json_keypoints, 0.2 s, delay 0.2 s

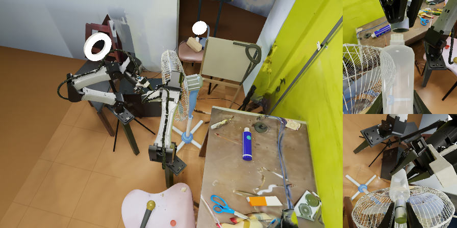R 119 -34 320, 6 73 -68, 42 61 68, 17. L 131 34 247, 17 -88 -45, -98 -9 -20, 37. Camera -278 -524 1127, 38 37 -85, 70 -71 0
{"right": {"points": [112.3, -121.0, 402.0, 111.3, -44.9, 307.5, 126.6, -22.6, 332.4]}, "left": {"points": [110.3, 139.6, 300.9, 103.2, 31.6, 241.8, 158.7, 36.8, 252.9]}}

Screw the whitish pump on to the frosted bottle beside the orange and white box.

{"right": {"points": [114.1, -117.3, 396.8, 118.8, -38.3, 306.1, 127.6, -26.1, 319.3]}, "left": {"points": [109.7, 139.0, 300.6, 119.9, 32.6, 245.2, 139.4, 34.3, 249.1]}}
